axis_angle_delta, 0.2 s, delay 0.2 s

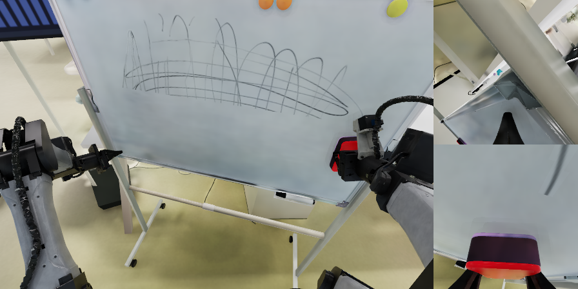R 305 -361 292, 89 -9 -45, -4 -99 11, 49. L 531 343 92, 68 -68 -28, 67 40 63, 0. Camera -65 0 676, 74 -5 -68, -4 -100 2

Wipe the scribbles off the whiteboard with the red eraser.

right position: 0.1 0.0 4.2; rotation: 0.29 -0.96 0.04 1.9; gripper: 0.8
left position: 0.0 0.0 0.0; rotation: 0.09 -0.85 -0.51 0.2
